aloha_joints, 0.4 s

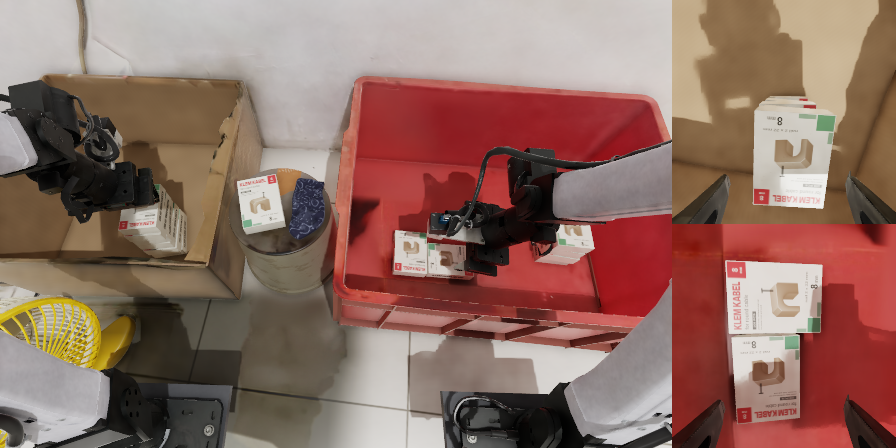R joints -3 115 47 -15 -19 -89, 310 -224 90, 14 32 -94, 99 -8 12, 84. L joints 19 104 59 -32 3 8, 342 373 178, 25 4 -97, 19 -98 1, 83. Camera 46 6 730, 43 1 -90, 3 -100 0
[0.339, 1.815, 1.037, -0.552, 0.049, 0.137, 0.91, -0.059, 2.002, 0.816, -0.266, -0.327, -1.551, 0.91]

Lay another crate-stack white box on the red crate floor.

[0.339, 1.815, 1.037, -0.552, 0.049, 0.137, 0.91, -0.201, 1.885, 0.794, -0.291, -0.332, -1.344, 0.91]
